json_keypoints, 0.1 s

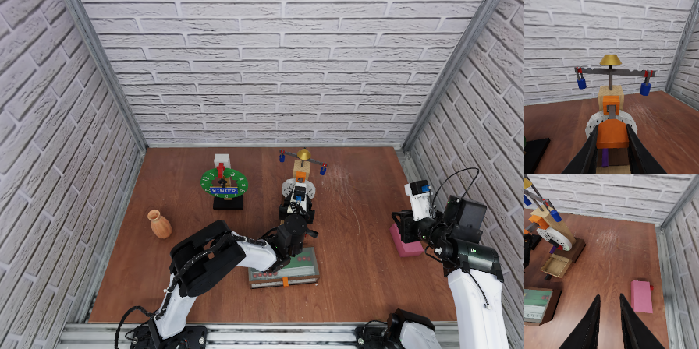R 270 -322 241, 76 16 -63, 20 -98 0, 26. L 382 -62 187, 98 -18 0, -18 -98 2, 33. Camera -108 50 896, 62 0 -79, 0 -100 0
{"right": {"points": [178.3, -340.8, 316.0, 265.2, -299.5, 240.8, 274.5, -344.3, 240.8]}, "left": {"points": [263.5, -40.5, 187.5, 376.7, -88.3, 187.4, 386.3, -35.9, 186.4]}}

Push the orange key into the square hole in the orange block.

{"right": {"points": [178.1, -340.9, 315.7, 265.1, -299.7, 240.5, 274.4, -344.3, 240.6]}, "left": {"points": [267.7, -40.1, 185.5, 382.0, -82.1, 184.2, 389.5, -40.8, 183.8]}}
